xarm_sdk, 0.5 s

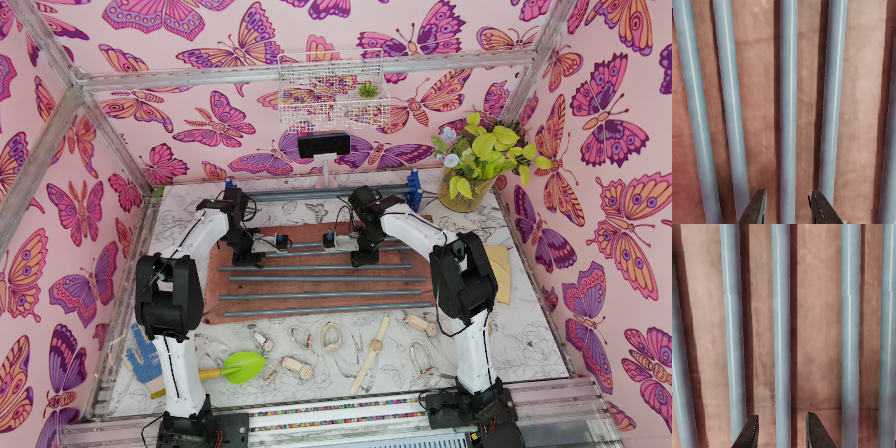R 387 -82 55, 3 29 -96, 100 -8 1, 29. L 405 180 56, -1 -29 -96, -100 7 -1, 29. Camera -97 1 943, 56 -4 -83, -8 -100 -1
right.set_servo_cartesian([386.9, -81.9, 55.4, 179.7, -17.2, 85.5])
right.set_gripper_position(264)
left.set_servo_cartesian([405.4, 179.8, 56.0, -179.5, -17.0, -94.3])
left.set_gripper_position(263)

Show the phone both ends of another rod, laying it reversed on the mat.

right.set_servo_cartesian([386.9, -81.0, 21.9, 179.8, -17.2, 85.4])
right.set_gripper_position(269)
left.set_servo_cartesian([405.4, 178.9, 20.9, -179.6, -16.9, -94.3])
left.set_gripper_position(266)
